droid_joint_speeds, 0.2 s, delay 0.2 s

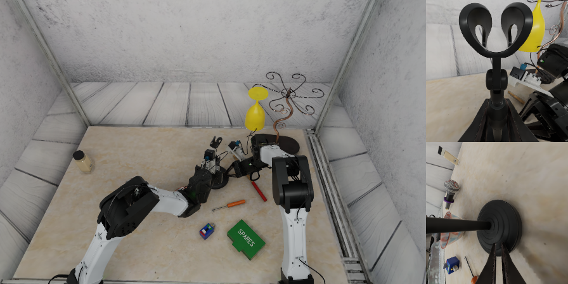R joints 7 134 95 -40 -50 -23, 451 -127 33, 4 78 -62, 58 -53 -62, 9. L joints -48 132 72 52 -32 -6, 458 -75 122, 96 -28 -10, -28 -96 3, 24. Camera -131 -80 895, 66 2 -75, 2 -100 -1

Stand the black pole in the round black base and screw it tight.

[0.00, 0.00, 0.00, 0.00, 0.01, 0.00, 0.91, 0.24, -0.03, -0.07, 0.05, 0.90, 0.09, 0.89]
